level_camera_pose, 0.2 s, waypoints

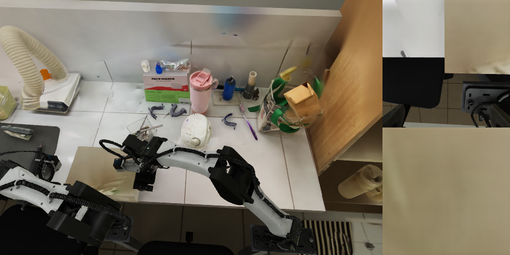R -178 846 315, -32 95 -1, 6 4 100, 94. L -442 761 216, -3 99 14, 100 3 -6, 94. Camera 884, 0 85 53, 100 0 0
R456712329468595499506504600094 L389690304497599514600503494094

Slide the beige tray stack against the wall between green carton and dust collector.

R440710331447585503506500600094 L390695303502599513600499493094
